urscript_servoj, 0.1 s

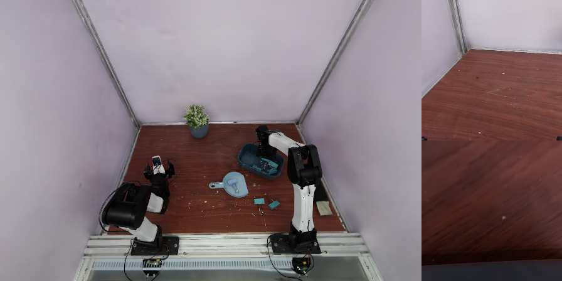R joints 11 125 95 -52 17 35, 445 -273 23, 16 -26 -95, -45 -88 17, 51. L joints -7 90 10 73 -26 2, 354 333 119, 94 32 -12, 31 -95 -9, 87. Camera -122 53 874, 64 1 -77, -1 -100 -1
servoj([0.1970, 2.1812, 1.6544, -0.9134, 0.2938, 0.6107]) # right
rq_move(104) # right
servoj([-0.1215, 1.5754, 0.1792, 1.2725, -0.4551, 0.0305]) # left
rq_move(0) # left

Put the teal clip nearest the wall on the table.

servoj([0.1969, 2.1744, 1.6585, -0.9242, 0.2938, 0.6106]) # right
rq_move(121) # right
